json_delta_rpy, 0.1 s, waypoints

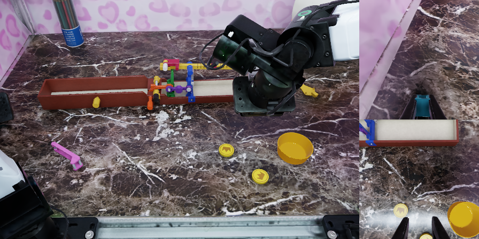R 217 -95 120, 49 0 -87, 1 -100 0, 26. L 309 509 18, 59 24 -77, 37 -93 0, 15. Camera -219 45 540, 70 1 -72, 0 -100 -2

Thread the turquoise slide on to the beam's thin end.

{"right": {"position": {"x": 0.4, "y": -0.3, "z": 0.7}, "rotation": {"roll": -0.1, "pitch": 0.1, "yaw": 0.0}}, "left": {"position": {"x": -0.4, "y": -0.7, "z": 2.1}, "rotation": {"roll": -0.3, "pitch": 0.1, "yaw": -0.1}, "grip": 0.09}}
